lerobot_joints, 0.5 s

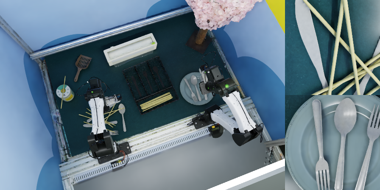R joints 7 47 58 -78 3 7, 164 -293 189, 39 0 -92, 0 -100 0, 22. L joints -6 84 68 -73 1 78, 247 273 122, 0 -1 -100, -100 -7 0, 15. Camera -124 168 1364, 28 -10 -95, -33 -94 0
{"right_j1.pos": 7.2, "right_j2.pos": 47.2, "right_j3.pos": 57.6, "right_j4.pos": -78.0, "right_j5.pos": 3.0, "right_j6.pos": 6.6, "right_grip.pos": 24, "left_j1.pos": -6.5, "left_j2.pos": 84.5, "left_j3.pos": 68.1, "left_j4.pos": -73.1, "left_j5.pos": 0.8, "left_j6.pos": 78.5, "left_grip.pos": 16}

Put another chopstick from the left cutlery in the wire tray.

{"right_j1.pos": 7.2, "right_j2.pos": 47.2, "right_j3.pos": 57.6, "right_j4.pos": -78.0, "right_j5.pos": 3.0, "right_j6.pos": 6.6, "right_grip.pos": 25, "left_j1.pos": -1.6, "left_j2.pos": 83.3, "left_j3.pos": 68.1, "left_j4.pos": -74.1, "left_j5.pos": 1.7, "left_j6.pos": 89.2, "left_grip.pos": 16}
